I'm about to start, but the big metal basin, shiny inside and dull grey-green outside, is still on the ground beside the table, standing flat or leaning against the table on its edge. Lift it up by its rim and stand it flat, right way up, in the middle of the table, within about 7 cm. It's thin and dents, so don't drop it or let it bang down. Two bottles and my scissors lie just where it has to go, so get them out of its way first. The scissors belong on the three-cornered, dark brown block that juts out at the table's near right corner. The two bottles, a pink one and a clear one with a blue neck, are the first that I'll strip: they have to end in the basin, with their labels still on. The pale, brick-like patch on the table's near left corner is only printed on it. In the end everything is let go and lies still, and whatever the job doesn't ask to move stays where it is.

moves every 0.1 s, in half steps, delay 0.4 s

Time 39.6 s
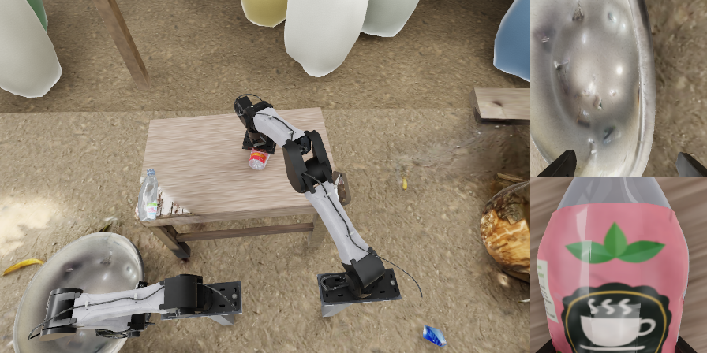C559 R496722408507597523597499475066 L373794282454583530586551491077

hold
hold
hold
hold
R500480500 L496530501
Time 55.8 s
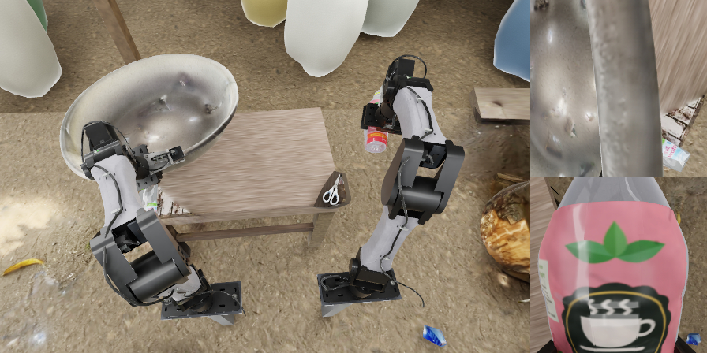C559 R583675393507593536598501478065 L429673359514584553533547418013

L536488531520502517490
L546490531520502517490
L532488535522498517490
L533488537524500515490
L535490541528500516490
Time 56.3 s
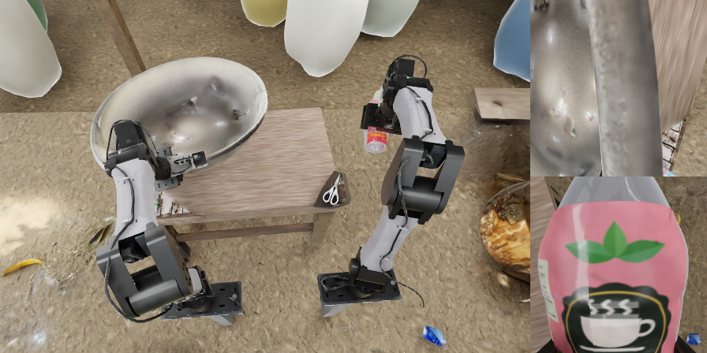C559 R583675393507593536598501478065 L444674357521584550523545414013

L543490542530500516490
L526484548530496516490
L528488548532496515490
L532494549534496515490
L540500548537496513490
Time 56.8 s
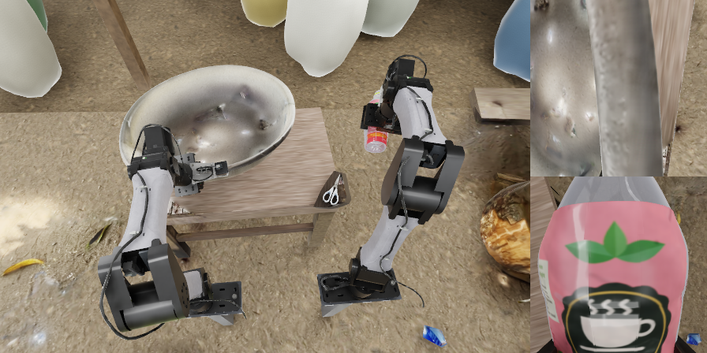C559 R583675393507593536598501478065 L459678354527585545513544411013

L525494552534494515490
L523502556535494513490
L520512557537490511490
L516516563539488511490
L501516567539484511490
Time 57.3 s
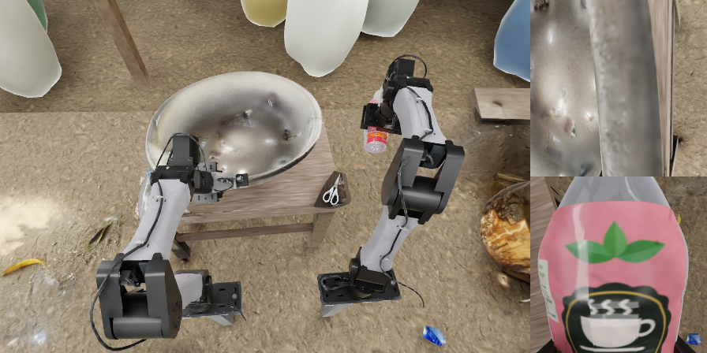C559 R583675393507593536598501478065 L473683350533584542502544410013

L486516573539480513490
L477508582541476514490
L472502587541476514490
L471500581535476513490
L470502571530478514490
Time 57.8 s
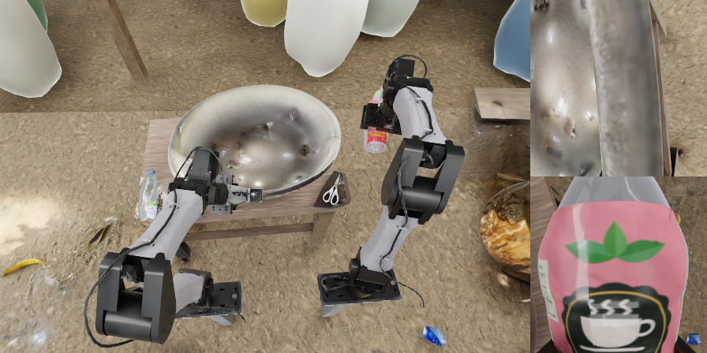C559 R583675393507593536598501478065 L480692345538584538496543410013

L469502562524478515490
L466506556520480517490
L465510550516480516490
L466514544514480518490
L467518538510482517490
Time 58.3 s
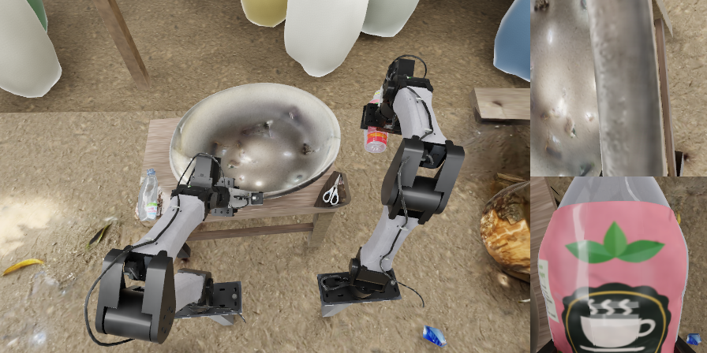C559 R583675393507593536598501478065 L480694347538582542497547412013

L465522534507482519490
L464526529505482519490
L462528525501482520490
L463530523501482520490
L461534519499482520490
L460536515495482520490
L460538513495482520490
L462536515495482520490
L462536515496480518490
L463534517496480518490
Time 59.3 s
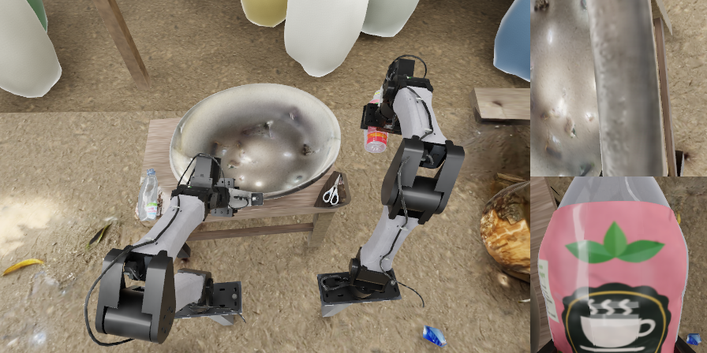C559 R583675393507593536598501478065 L480695347537583542496547412013

L463534517496480518490
L463534517496480518490
L463534517496480518490
L463534517496480518490
L463534517496480518490
L465528521500480516490
L466522528502478516490
L467516532506478515490
L469508538508478515490
L470502544512478514490
L471496551516476512490
L472490555518476513490
L473484561523476511490
L475478565525476511490
L474474569527476512490
L474470573529474510490
L474468575531474510490
L473466577531474510490
L475464577533476511490
L473464577533476513490
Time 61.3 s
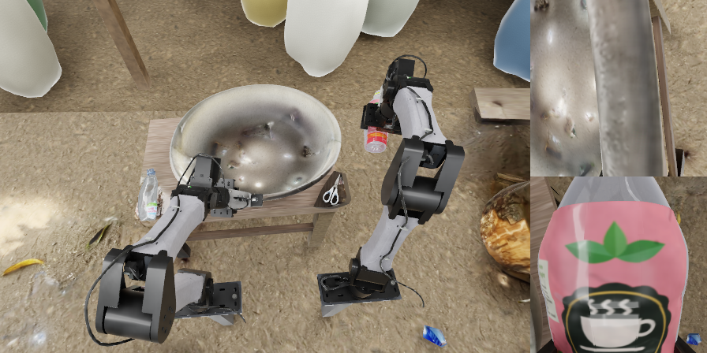C559 R583675393507593536598501478065 L480695346537583541495546412013

L473466577533476513490
L474466575533476513490
L474466575533478513490
L474466575533478513490
L472466575533478513490
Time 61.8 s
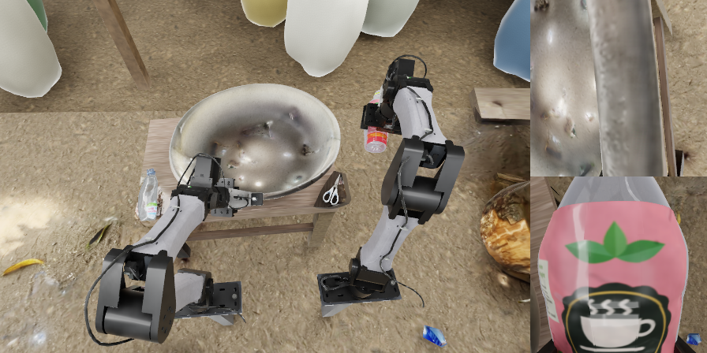C559 R583675393507593536598501478065 L480695347537583542496547412013

L472466573532480515490
L470466573532482515490
L472466569533482513490
L475464567533484511490
L479462564533486509490
